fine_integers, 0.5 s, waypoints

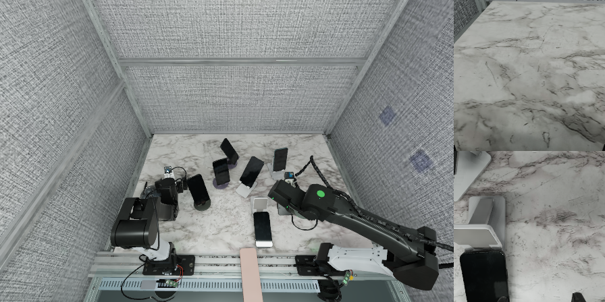R 179 -156 191, 48 -4 -88, 0 -100 5, 39. L 367 350 66, 89 24 -40, 23 -97 -8, 98. Camera -127 67 876, 64 1 -77, 0 -100 -1
17886,-15565,19094,30004,175,7633,3913,36706,35012,6593,-24642,-2198,-16030,9794

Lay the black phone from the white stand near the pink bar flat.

7522,-9240,13617,30069,853,6818,9817,36706,35014,6594,-24642,-2201,-16031,9793
